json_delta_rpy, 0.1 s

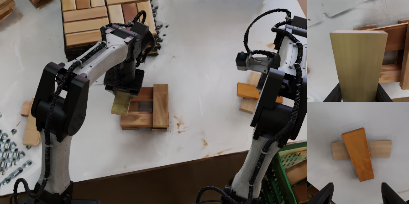R 372 -341 103, 14 7 -99, 93 -35 10, 70. L 332 73 96, 2 7 -100, -15 -99 -7, 46. Camera -297 -30 1112, 51 1 -86, 3 -100 0

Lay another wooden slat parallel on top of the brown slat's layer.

{"right": {"position": {"x": 0.7, "y": -2.0, "z": 0.1}, "rotation": {"roll": 0.3, "pitch": -0.2, "yaw": 0.6}}, "left": {"position": {"x": 0.7, "y": -1.5, "z": -0.2}, "rotation": {"roll": 0.0, "pitch": -0.2, "yaw": 0.6}, "grip": 0.00}}
